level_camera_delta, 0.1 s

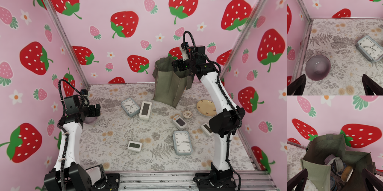R 212 521 713, -26 44 86, 95 -6 31, 95. L -322 656 472, 0 65 76, 100 0 0, 95. Camera 886, -2 76 65, 100 2 0

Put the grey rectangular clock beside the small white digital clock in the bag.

R512522474480501498501 L500500500500500500500
